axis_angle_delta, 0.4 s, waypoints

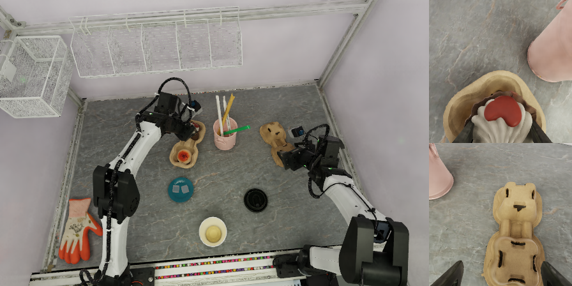R 386 -311 96, 69 30 -66, 37 -93 -3, 77. L 518 51 84, 29 -49 -83, -81 -59 6, 49. Camera 54 -17 895, 43 -2 -90, -9 -100 -2

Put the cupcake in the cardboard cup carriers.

right rotation: 0.18 0.98 -0.05 0.1; gripper: 7.9
left position: 0.6 0.2 -0.4; rotation: -0.55 -0.83 0.00 2.1; gripper: 4.5
